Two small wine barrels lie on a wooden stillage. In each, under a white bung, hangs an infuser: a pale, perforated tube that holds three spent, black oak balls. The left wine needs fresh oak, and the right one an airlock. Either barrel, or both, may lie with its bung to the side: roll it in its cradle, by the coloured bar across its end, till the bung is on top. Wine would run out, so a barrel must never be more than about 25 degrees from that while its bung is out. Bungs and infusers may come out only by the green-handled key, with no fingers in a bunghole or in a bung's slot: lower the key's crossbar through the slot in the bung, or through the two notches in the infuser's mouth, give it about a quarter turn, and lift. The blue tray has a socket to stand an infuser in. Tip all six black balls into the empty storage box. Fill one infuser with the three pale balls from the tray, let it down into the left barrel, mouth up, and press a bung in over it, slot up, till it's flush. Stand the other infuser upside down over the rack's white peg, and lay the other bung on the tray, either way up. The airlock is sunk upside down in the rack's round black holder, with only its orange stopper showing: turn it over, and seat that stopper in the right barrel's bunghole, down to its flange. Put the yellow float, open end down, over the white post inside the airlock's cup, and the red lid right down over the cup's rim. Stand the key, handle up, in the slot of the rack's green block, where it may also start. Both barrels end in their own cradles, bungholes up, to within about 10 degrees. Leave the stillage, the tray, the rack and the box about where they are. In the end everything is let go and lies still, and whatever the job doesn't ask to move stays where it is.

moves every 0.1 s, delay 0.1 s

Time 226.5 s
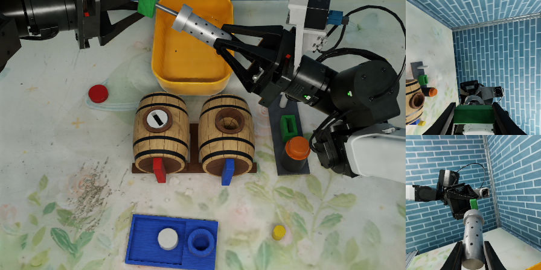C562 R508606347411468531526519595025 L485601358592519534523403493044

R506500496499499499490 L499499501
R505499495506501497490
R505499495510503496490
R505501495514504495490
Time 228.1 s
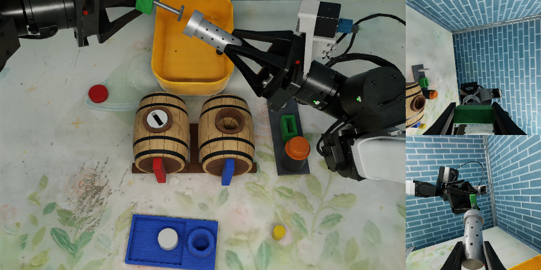C562 R511608346411468532529513595025 L485600359592519536523403492044

R504499495 L501500498
R504499495 L501499498
R504498496 L501499498
R504498496 L501499498
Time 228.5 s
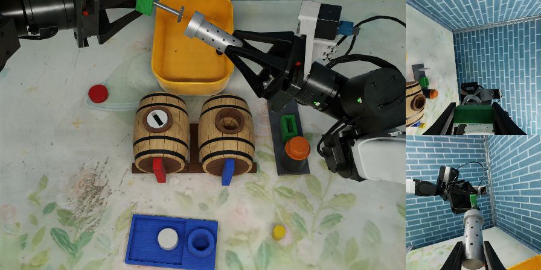C562 R512609346410469532530512595025 L485601359592519535523403493044

R503497496 L501498499
R502496496 L501498499
R501496497
hold
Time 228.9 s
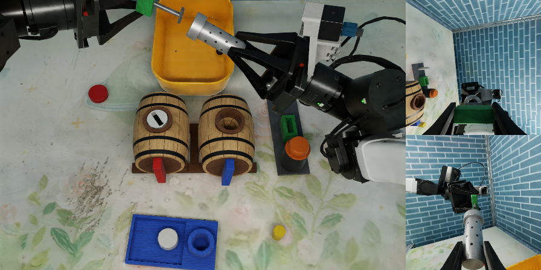C562 R512608345410469531529510595025 L485601359592519535523403493044

hold
R500503502
R500502501
hold
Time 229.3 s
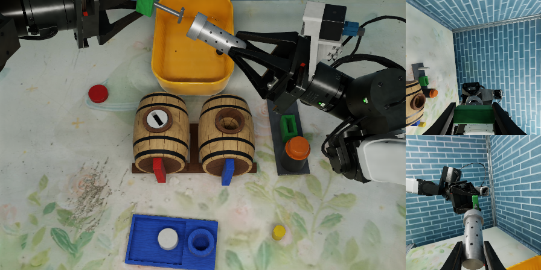C562 R512608345410469531529510595025 L485601359592519535523403493044

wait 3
R502502501499500500490 L497498499500501500490
R504503502497500500490 L494499498500503500490
R507506509496504501490 L487496501
R509508515494508502490 L480493506501501500490
R507517531490514504490 L480493509502499500490
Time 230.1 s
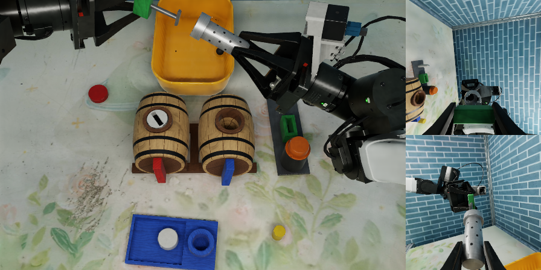C562 R514609346411470533531511594025 L482599358592519533522403493044

R505527546486520505490 L484498509501498500490
R501538559483524506490 L492504507
R498545568481526506490 L496505505
R493538563485524506490 L498505505
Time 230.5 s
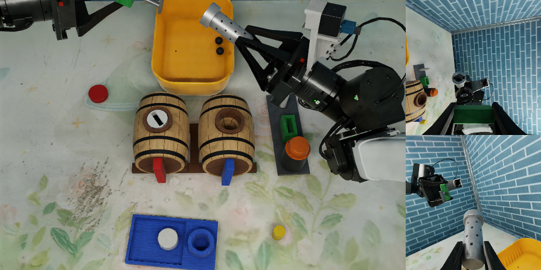C562 R516617357419473551546525586025 L479597359592518535522403492044

R491531556488522505490 L498505505
R491539544487517499490 L498505505
R490550536485513494490 L498505505
R495561520479510486490 L498505505
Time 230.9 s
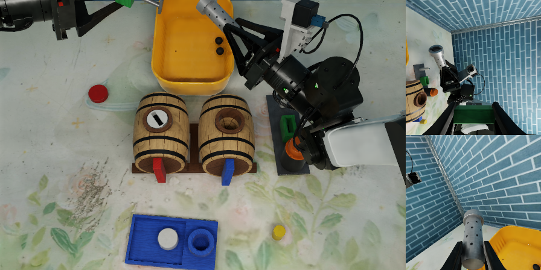C562 R513629372430481569560537571025 L479597359592518535522403492044

R498567508474507480490 L498504505
R502557496472505477490 L499503503
R505544488472503475490
R505525485474502476490
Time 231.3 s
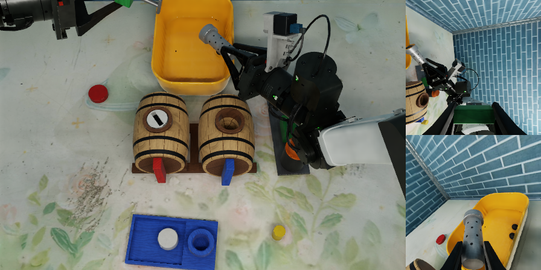C562 R514650374436518574573543553025 L478599361592518535522403493044

R504518485475501476490
R502516488474501476490
R502516488474500476490
R501512490474500476490
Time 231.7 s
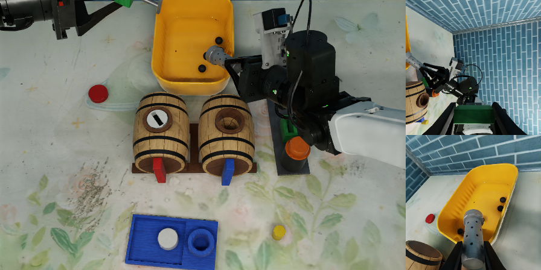C562 R516654371443545568582538543025 L478599361592518535522403493044

R500508490475500477490
R493497500482500482490
R488497507486499486490
R488505509491499491490
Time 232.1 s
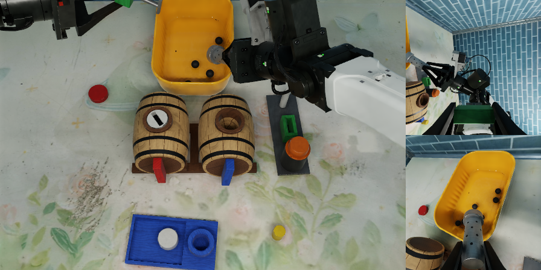C562 R514648373452565559588531537025 L478599361592518535522403493044

R489509508494499494490
R493510503496499496490
R493506503
R492503503
